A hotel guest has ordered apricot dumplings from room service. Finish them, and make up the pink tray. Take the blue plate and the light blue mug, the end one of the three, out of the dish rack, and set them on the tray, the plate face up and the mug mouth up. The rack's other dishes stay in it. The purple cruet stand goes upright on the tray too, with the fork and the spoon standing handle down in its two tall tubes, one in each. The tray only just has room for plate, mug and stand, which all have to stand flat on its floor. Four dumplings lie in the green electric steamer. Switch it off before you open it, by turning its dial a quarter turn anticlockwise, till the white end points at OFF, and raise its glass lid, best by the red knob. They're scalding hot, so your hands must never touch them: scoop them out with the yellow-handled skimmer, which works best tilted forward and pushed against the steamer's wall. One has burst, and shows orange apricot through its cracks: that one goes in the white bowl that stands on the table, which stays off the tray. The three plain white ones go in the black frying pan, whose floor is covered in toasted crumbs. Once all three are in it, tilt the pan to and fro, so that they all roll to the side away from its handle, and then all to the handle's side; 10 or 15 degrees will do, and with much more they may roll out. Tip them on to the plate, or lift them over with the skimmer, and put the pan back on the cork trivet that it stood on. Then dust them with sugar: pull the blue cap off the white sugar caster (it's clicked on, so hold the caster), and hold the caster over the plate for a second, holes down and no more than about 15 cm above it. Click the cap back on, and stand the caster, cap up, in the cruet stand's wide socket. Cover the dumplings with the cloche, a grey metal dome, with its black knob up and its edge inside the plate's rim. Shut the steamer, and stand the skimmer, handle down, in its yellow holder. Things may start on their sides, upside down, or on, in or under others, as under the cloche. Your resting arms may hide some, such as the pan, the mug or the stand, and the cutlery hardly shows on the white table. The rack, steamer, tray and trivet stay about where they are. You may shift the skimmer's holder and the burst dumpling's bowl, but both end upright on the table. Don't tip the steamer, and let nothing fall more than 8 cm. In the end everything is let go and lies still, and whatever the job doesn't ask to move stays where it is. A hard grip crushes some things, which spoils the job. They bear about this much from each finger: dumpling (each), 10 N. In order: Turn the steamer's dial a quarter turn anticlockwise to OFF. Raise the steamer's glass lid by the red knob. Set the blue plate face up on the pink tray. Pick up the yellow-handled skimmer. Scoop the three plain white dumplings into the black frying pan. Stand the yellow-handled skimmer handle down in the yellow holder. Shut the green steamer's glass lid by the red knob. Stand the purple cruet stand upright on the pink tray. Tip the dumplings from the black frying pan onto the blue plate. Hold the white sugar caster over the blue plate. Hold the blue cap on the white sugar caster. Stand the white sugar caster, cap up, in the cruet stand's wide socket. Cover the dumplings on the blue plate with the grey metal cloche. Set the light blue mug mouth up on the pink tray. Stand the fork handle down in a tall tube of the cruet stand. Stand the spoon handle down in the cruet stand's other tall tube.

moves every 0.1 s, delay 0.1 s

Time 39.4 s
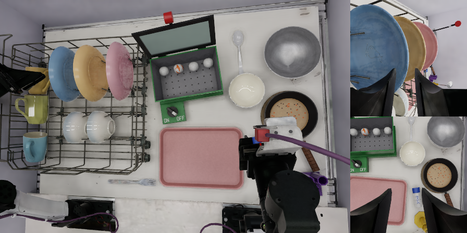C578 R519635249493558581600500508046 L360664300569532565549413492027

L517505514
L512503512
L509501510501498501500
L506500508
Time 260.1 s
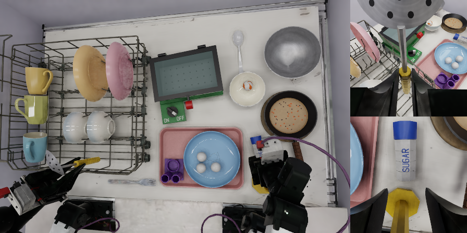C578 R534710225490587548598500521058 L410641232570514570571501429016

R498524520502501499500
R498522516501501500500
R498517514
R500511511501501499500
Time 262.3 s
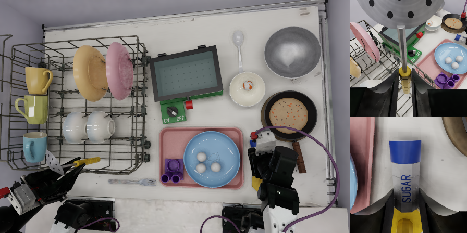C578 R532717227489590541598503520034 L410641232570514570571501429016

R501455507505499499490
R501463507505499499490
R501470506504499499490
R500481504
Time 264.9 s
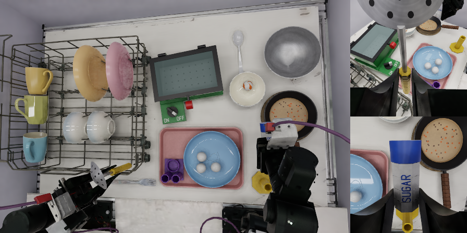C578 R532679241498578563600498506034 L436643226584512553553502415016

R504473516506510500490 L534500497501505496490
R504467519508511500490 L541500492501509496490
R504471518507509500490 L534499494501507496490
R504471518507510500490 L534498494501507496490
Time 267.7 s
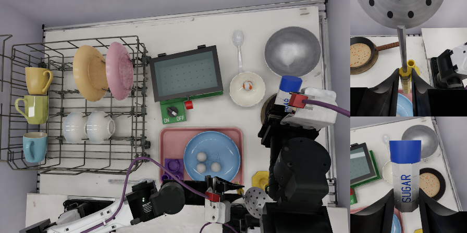C578 R532635263518551584598500479034 L517663211598517493494498400016

R500502502 L534498486502511498490
R500503500 L544495487502512497490
R500504499 L533499487502510498490
R500504499 L529504487502509499490
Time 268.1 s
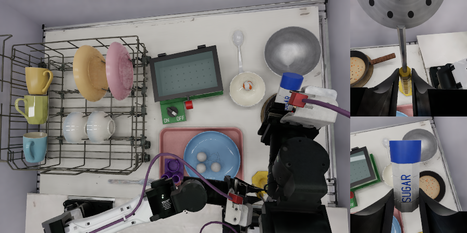C578 R532634264518549585598500479034 L528663210598514486486499401016

R500504499 L524506488502508499490
R500504499 L527502490503508497490
R500504499 L519502490502506498490
R500503499 L509507490502505500490
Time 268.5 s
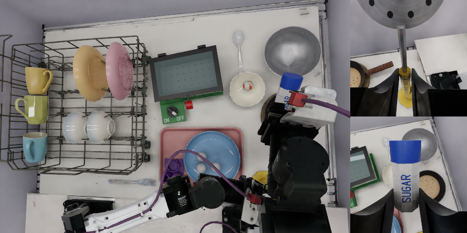C578 R532635264518550585598500479034 L536666209597513481481500402016

L503507490501504500490
L501507492501503500490
L501509492501503500490
L501513492
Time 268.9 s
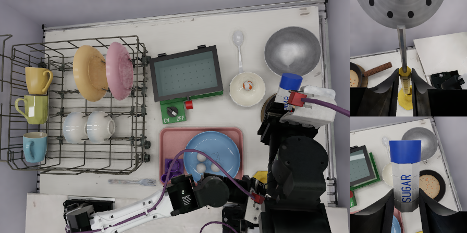C578 R532635264518550585598500479034 L536667208597514480480500402016

L501515492
L501518492501503501490
L501518492
L501513492
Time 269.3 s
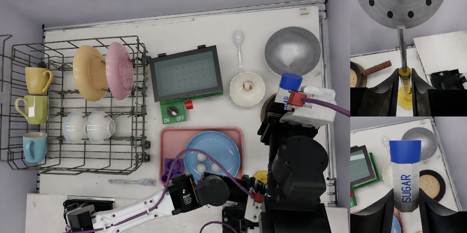C578 R532635264518550585598500479034 L536670208597515480480499402016

L501510492
L501506493
L501505493
L501506492
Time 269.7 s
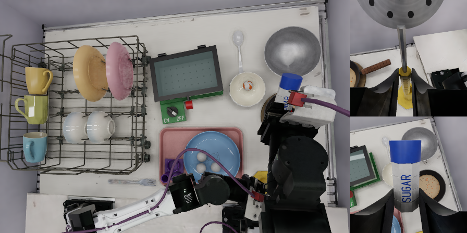C578 R532635264518550585598500479034 L536671208597515480480499402016

L501506492
L501506493
L500505495
L500502498
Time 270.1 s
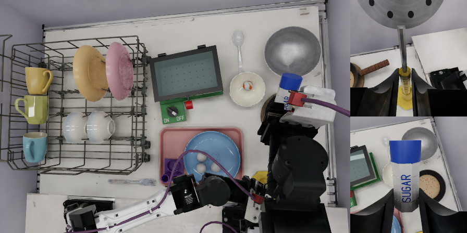C578 R532635264518550585598500479034 L536672206596515478478500403016

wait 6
L500500501
L500501500
L500505500
L500509499
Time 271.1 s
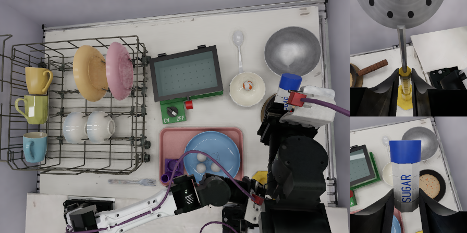C578 R532635264518551584598500479034 L536673206596515478477501403016

L499512499
L499514499
L500511500
L502509500
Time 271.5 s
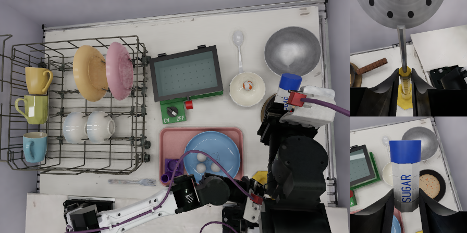C578 R532635264518551584598500479034 L536676206596515478477501403016

L504508501
L505508501
L506510502
L505509501
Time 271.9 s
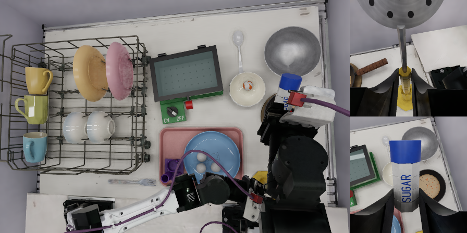C578 R532635264518551584598500479034 L537677206597513477477502403016

L503508501
L502502501
L502496501
L502495501
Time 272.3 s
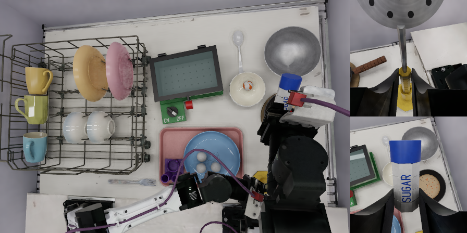C578 R532635264518551584598500479034 L537680206596515477477501403016

L502495501
L502495501
L502496501
L501498501
hold
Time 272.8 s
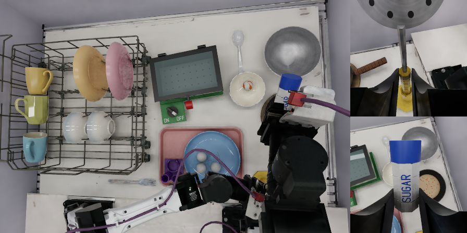C578 R532635264518551584598500479034 L537678206596515477477501403016

hold
L501504501500499498490
L502506501501499496490
L502518501501499497490
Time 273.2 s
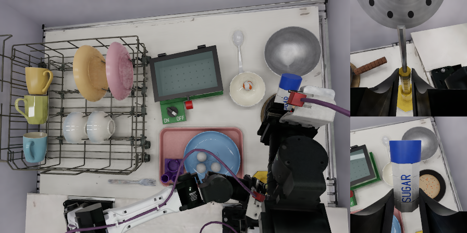C578 R532635264518551584598500479034 L537679206596515477477501403016

L501529500
L499538500500499500490
L498542499
L497535499
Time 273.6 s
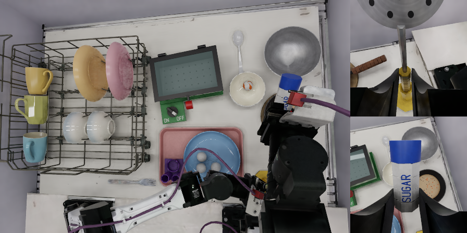C578 R532635264518551584598500479034 L538687207596515478477501403016

L497526499500500500490
L497519499
L497516498
L497512499
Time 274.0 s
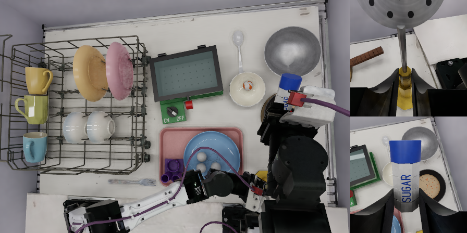C578 R532635264518551584598500479034 L538693207596515478478501403016

L496510499
L496509499
L496509499
L496509499500500500518
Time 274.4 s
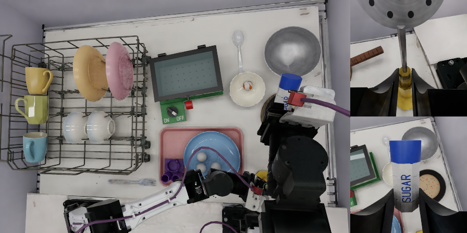C578 R532635264518551584598500479034 L538693207596515478478501403016

L496509499499500500518
L496508499499500500517
L498505500
L499503500
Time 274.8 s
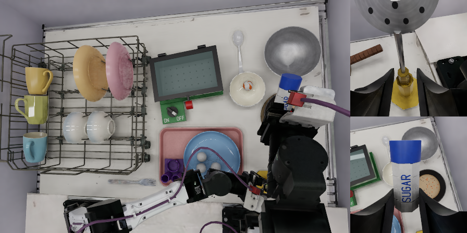C578 R532635264518551584598500479034 L538695206597514478478501403033

hold
L499502500
L492500501
L485498502500500500500
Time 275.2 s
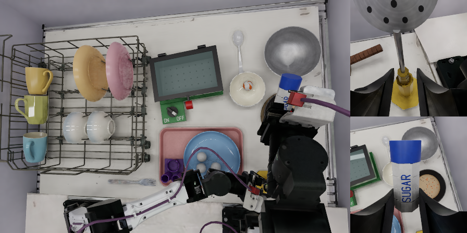C578 R532635264518551584598500479034 L537695206597514478478501403033

L486495503
L486484505
L485485504
L484485505
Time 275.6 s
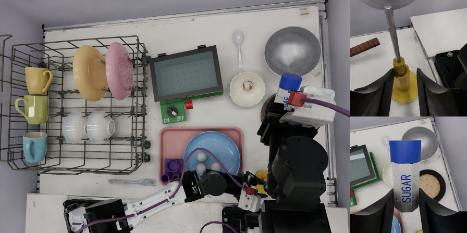C578 R532635264518551584598500479034 L534698205597514478478501403033

L485485506
L487482506500501500500
L489474506
L490468505501501496500
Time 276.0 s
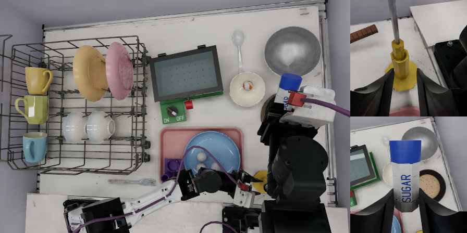C578 R532635264518551584598500479034 L530702207596518478478499402033

L491467505501501496500
L493470504501501496500
L496471503502501496500
L498471502502501496500
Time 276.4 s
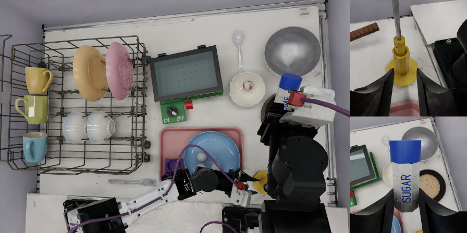C578 R532635264518551584598500479034 L528701207596518479479498402033

L498471502502501496500
L499470503502501495500
L499471502502501496500
L499474502501501496500
